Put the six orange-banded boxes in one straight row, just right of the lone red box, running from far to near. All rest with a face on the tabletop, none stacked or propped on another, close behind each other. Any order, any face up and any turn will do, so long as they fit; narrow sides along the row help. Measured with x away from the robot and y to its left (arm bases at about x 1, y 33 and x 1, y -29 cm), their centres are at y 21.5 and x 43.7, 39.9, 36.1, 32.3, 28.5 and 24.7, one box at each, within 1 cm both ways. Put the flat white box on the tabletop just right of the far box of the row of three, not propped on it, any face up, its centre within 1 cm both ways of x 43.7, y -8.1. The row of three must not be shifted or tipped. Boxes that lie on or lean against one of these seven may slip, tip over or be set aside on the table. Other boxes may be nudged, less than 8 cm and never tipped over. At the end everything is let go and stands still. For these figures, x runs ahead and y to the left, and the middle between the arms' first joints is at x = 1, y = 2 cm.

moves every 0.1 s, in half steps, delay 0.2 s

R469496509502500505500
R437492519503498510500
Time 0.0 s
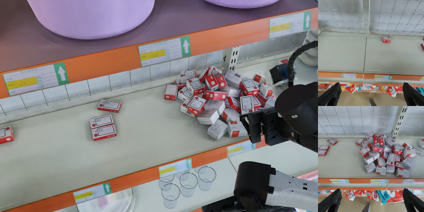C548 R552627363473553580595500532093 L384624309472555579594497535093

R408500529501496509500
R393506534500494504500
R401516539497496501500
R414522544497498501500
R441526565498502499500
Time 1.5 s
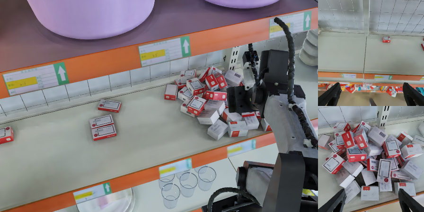C548 R560655402495571570599497510076 L384624309472555579594497535093

R613474595539470494500
R596476584537472493500
R583488573533474493500
R556502560525480497500
R536510552519484496500
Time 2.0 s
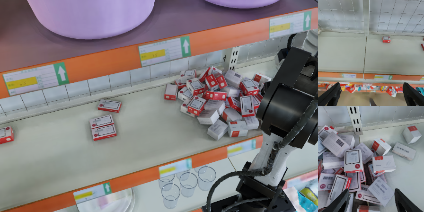C548 R585661416488564576599499516069 L384624309472555579594497535093

R507512537511488500500
R494514528505490504500
R490502520505492504500
R492496516506492502500
R492488516508492501500
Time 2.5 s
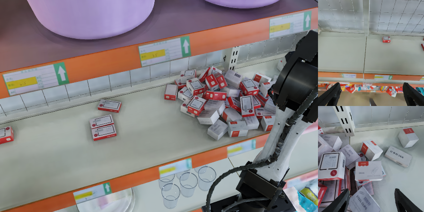C548 R589667421485563576598500519069 L384624309472555579594497535093

R492488516506492500500
R491488513506492502500
R491490513506492502500
R491492512504494501500
R493496506
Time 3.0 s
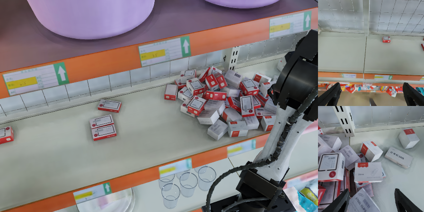C548 R589666422484561577598500520069 L384624309472555579594497535093

R497498503
hold
hold
hold
hold
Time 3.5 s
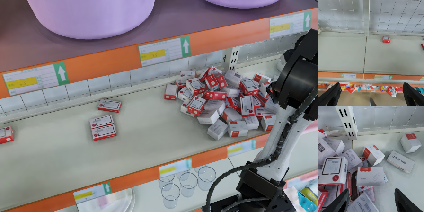C548 R588666423482560578597500522069 L384624309472555579594497535093

R500510511
R498516521503502499500
R496526528
R495530530
R498530523500506500500
R499530515497506501500
R504520506497506501500
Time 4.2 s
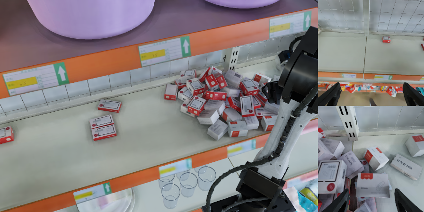C548 R586670428480560578597500525069 L384624309472555579594497535093

R506512500498508499500
R507506498498508499500
R505504498498506499500
R503506497496506500500
R503506497496506500500
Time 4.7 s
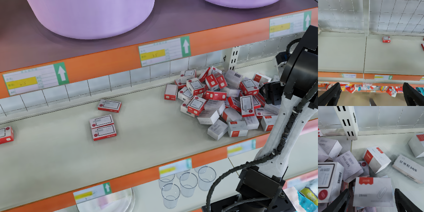C548 R586672429480559578597500525069 L384624309472555579594497535093

R503506497497506501500
R501504496
R501504496
R500504496
R498504495
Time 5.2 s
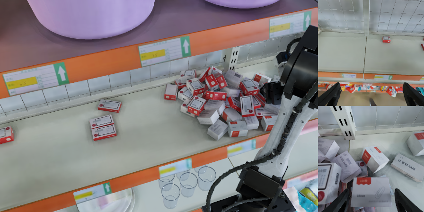C548 R587672429482560578597500522069 L384624309472555579594497535093

hold
hold
hold
hold
hold
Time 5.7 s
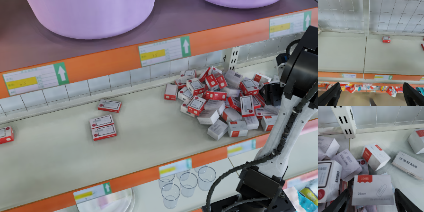C548 R586673428482561577597501522069 L384624309472555579594497535093

R500498500501500498471
R500498500501500498471
R500498500501500498485
R500498500500500500490
R500498500500500500490
R500496500500500500490
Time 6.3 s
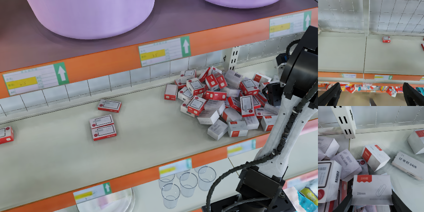C548 R586673428482560578598500522050 L384624309472555579594497535093

R506464490503498497490
R512432479509496493490
R518430464503500493490
R520442454494502493490
R512460430477516500490
R510462412464528505490
R479456409462530505490
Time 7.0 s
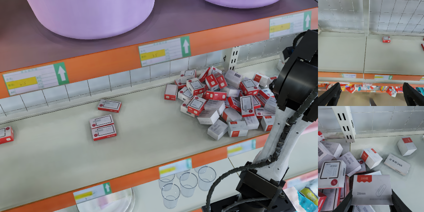C548 R588664422487562577598497519050 L384624309472555579594497535093

R448458412462530505490
R403472424463522507490
R368486432465516508490
R347506437467510509490
R348512439469508507490
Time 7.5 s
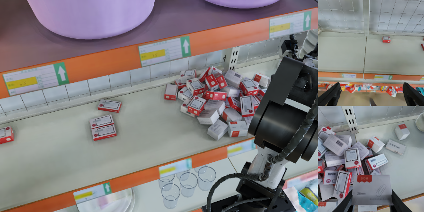C548 R576652409496574568600497509050 L384624309472555579594497535093

R352516445474506505490
R357514449480506503490
R357524454481506499490
R361530461482506497490
R354524472494506498490
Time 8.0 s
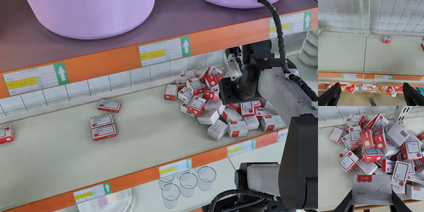C548 R538653399487581556597500523050 L384624309472555579594497535093

R348512484504508500490
R338496491516508504490
R330482501524510509490
R327480500529510513490
R327486493529512513490
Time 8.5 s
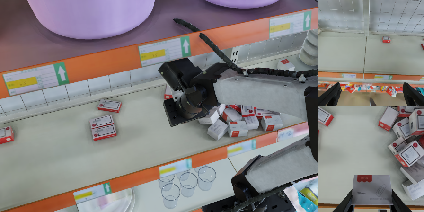C548 R503660388483586549593498536050 L384624309472555579594497535093

R328492485530512511490
R329496483530514511490
R335500484531514510490
R342504482529514507490
R341506490529514509490
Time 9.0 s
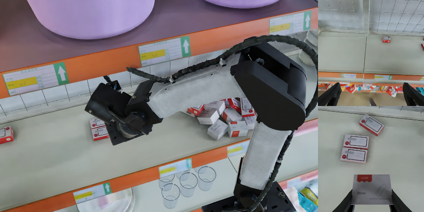C548 R467664380480579558592495539050 L384624309472555579594497535093

R339508494527514508490
R344512500526516510490
R349518502525514507490
R367524505523514507490
R385530505521512506490
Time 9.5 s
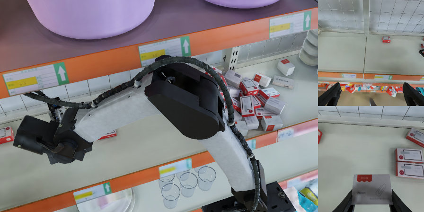C548 R430669375475570567593498536050 L384624309472555579594497535093

R411532509520510503490
R426530508516508502490
R449526510513508499490
R463524512511506498490
R481518516510506495490
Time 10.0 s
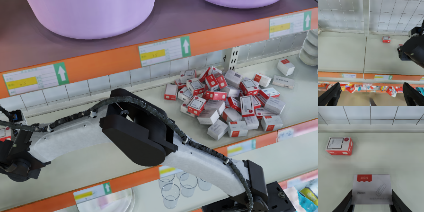C548 R407675374472564572594503534050 L384624309472555579594497535093

R491516518510508495490
R500512517508506495490
R506510517508506495490
R511510515509506493490
R511508515509506493490
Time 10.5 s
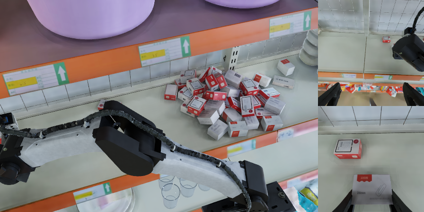C548 R403677375472563573594504534050 L384624309472555579594497535093

R509508514508506495490
R509508514508506495490
R508508514508506497490
R505506510505504498490
R502500505
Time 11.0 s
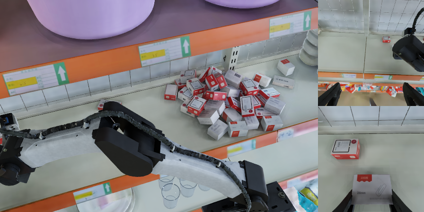C548 R404678376474561575595501532050 L384624309472555579594497535093

R501496503
R499494502
R497496501
hold
R498496499
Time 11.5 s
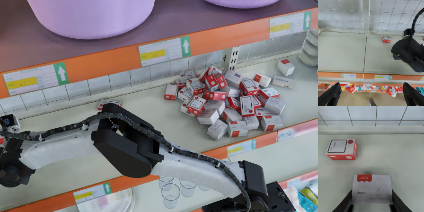C548 R404678376475560576595500531050 L384624309472555579594497535093

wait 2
R491504507500498500490
R483510515500494500490
R482512519500494500490
R486520525499494497490
R490520520499496497490
R491516512497494497490
R493512502497494497490
R493510497496494499490
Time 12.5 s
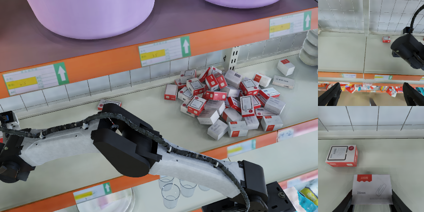C548 R403679380475559577595500531050 L384624309472555579594497535093

R493510497496494499490
R493510497496494499490
R494510498
R496510499
R500508500
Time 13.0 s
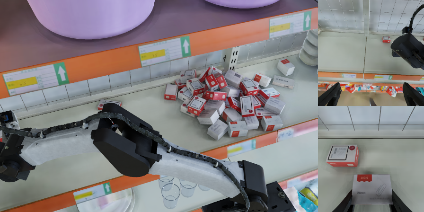C548 R402679380473560575594500533050 L384624309472555579594497535093

R499506502
R501502503
hold
hold
hold
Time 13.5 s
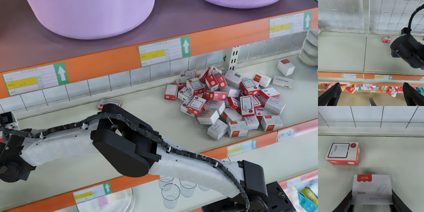C548 R402680380473561575594500534050 L384624309472555579594497535093

hold
R500498500500500500520
R500498500500500500520
R501498498500500500514
hold
hold
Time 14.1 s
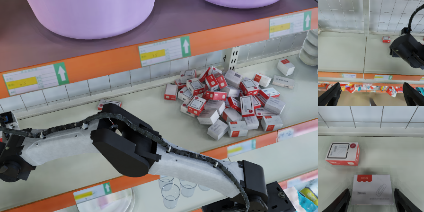C548 R402680380473561575594500534068 L384624309472555579594497535093

hold
R502462479502502505500
R504422456504502512500
R509410450506504513500
R511400444506502513500
R505396453512500520500
R510408469517500522500
R540420507516502519500
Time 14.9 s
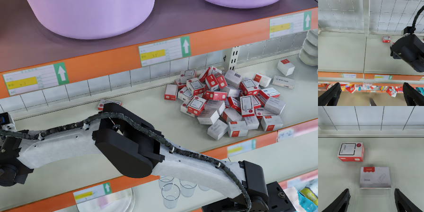C548 R402672373470558575594503535068 L384624309472555579594497535093

R562420534514502518500
R596414552511498517500
R609400561506492517500
R626398572505490519500
R627402570503486520500
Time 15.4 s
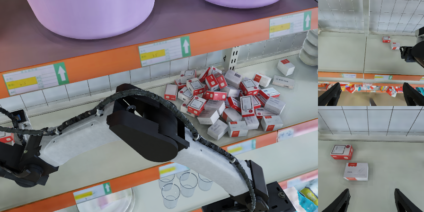C548 R420667377469554578593501536068 L384624309472555579594497535093

R628416569504484519500
R625426565504482517500
R623432569507482516500
R623436569507480516500
R622436573509480516500
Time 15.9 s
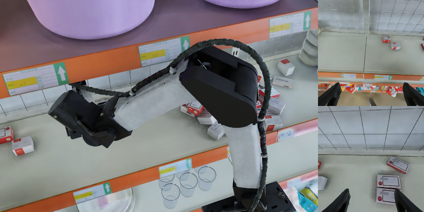C548 R453654394465552578592505538068 L384624309472555579594497535093

R620438572511480515500
R617438569514478514500
R615440563517478513500
R619442559521476512500
R619442552525476512500
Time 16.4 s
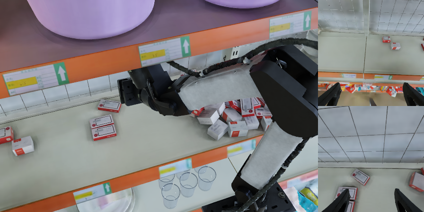C548 R485645413462547580592510538068 L384624309472555579594497535093

R619446546528476511495
R620446540531476510495
R620470538525478507494
R623492537519478507500
R624498533519478505500
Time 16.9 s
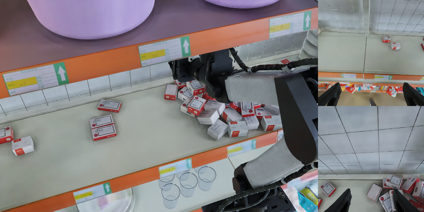C548 R520639428463536586593511535063 L384624309472555579594497535093

R628498530519478505500
R630488524526480504500
R630476524532480501500
R634482519536480497494
R635494516534482494494
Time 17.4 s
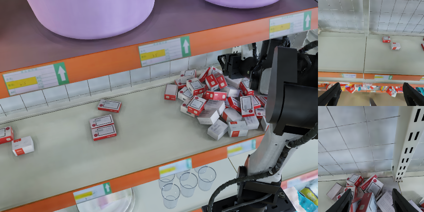C548 R556645436466531589594515531062 L384624309472555579594497535093

R638510510531484491494
R638522508530486490500
R635532516527488487500
R633542523523492485500
R611550541512498485500
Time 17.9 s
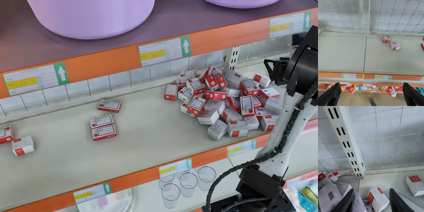C548 R592654440469521593595510529053 L384624309472555579594497535093

R594558556503504486500
R552552571497500486500
R518554582491498486500
R496546567485496490500
R487542551483494494500
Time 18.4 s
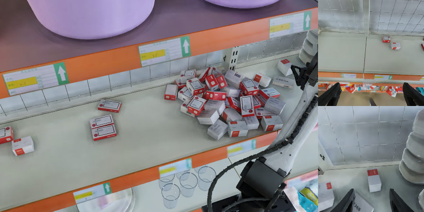C548 R614666451476521595597501524053 L384624309472555579594497535093

R489530530485494499500
R489524517489496500500
R484520509490494503500
R479516505494494504500
R479510505497494503500
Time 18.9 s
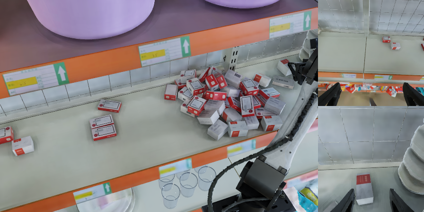C548 R615670458477528593597499525053 L384624309472555579594497535093

R480508503499494504500
R480508503499494504500
R480508503499494504500
R481508504499494504500
R487506501499494502500
R492502499
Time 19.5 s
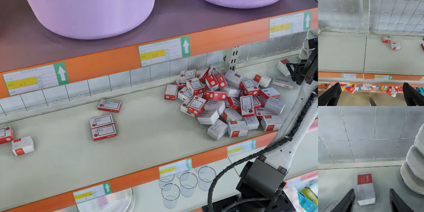C548 R613671459475530592597499526053 L384624309472555579594497535093

R496498499
R498496499
R500496500
hold
hold
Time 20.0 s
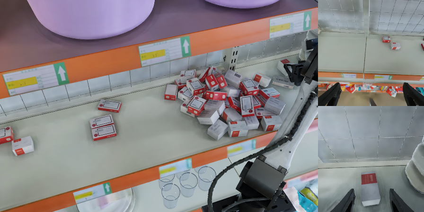C548 R612672459473530592596500528053 L384624309472555579594497535093

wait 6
R499508502494502500500
R498516506486504497500
R496522509482504495500
R493526512481504495500
R491528513478502496500
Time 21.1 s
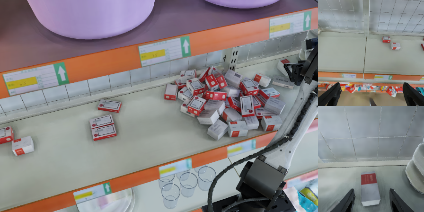C548 R612673460474533591596500528053 L384624309472555579594497535093

R491532512476504495500
R491536512476504495500
R490542509476504495500
R491540507480502497500
R495532507484502496500
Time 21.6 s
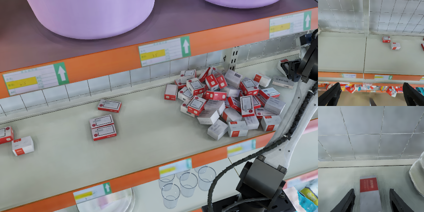C548 R610675463475542587596500528053 L384624309472555579594497535093

R497524503488502498500
R497516501492502499500
R498512499494502500500
R498512499
R498510499
